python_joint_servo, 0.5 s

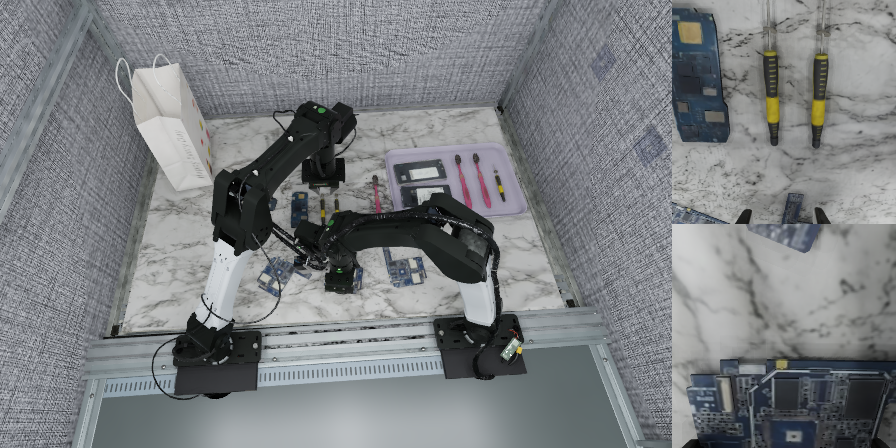R joints 63 114 73 -51 1 -17, 158 4 15, -1 -3 -100, 99 -17 0, 73. L joints -37 132 128 -86 0 -35, 354 34 128, -1 1 -100, -4 -100 0, 26. Camera -169 23 902, 48 -1 -88, -6 -100 -2
right.servo_j([1.105, 1.985, 1.279, -0.883, 0.011, -0.303])
right.gripper.move(0.073)
left.servo_j([-0.644, 2.312, 2.239, -1.505, 0.000, -0.615])
left.gripper.move(0.026)

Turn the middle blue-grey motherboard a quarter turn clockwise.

right.servo_j([1.093, 1.980, 1.452, -1.056, 0.006, 0.417])
right.gripper.move(0.063)
left.gripper.move(0.027)
